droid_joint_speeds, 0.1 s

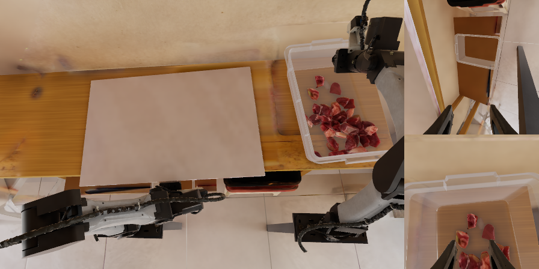R joints -6 104 89 -36 -4 -5, 487 -351 185, 62 1 -78, 1 -100 0, 39. L joints -74 75 20 -30 -26 13, 114 180 -11, 43 6 -90, -90 -6 -44, 45. Camera -6 22 872, 34 7 -94, 2 -100 -7

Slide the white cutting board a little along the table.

[0.00, 0.00, 0.00, 0.00, 0.00, 0.00, 0.58, 0.70, -0.08, -0.06, 0.31, 0.12, 0.76, 0.51]
